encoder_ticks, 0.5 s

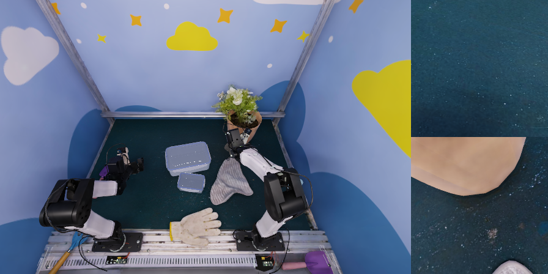R joints 17 94 63 -20 22 46, 422 -240 137, 66 -21 -72, -51 -83 -23, 61. L joints 3 89 23 35 1 -7, 375 321 66, 85 3 -53, 12 -98 13, 93. Camera -122 -58 885, 63 -2 -77, -1 -100 1
2242,3117,2760,1822,2302,2568,61,2081,3063,2309,2446,2057,1968,93

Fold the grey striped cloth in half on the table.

2267,3416,3232,1231,2289,3059,41,2081,3063,2309,2446,2057,1968,93
